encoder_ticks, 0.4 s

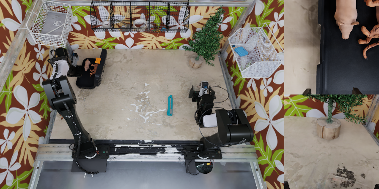R joints 2 85 11 62 12 -3, 355 -325 112, 96 -18 -22, -16 -98 10, 91. L joints 20 122 98 -44 9 20, 479 443 81, 39 -2 -92, -7 -100 -1, 40. Camera -170 25 980, 48 0 -88, 0 -100 0
2066,3013,2169,2751,2190,2011,91,2272,3430,3165,1543,2147,2276,40

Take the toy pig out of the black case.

2066,3013,2169,2751,2190,2011,91,2268,3443,3153,1637,2190,2290,39
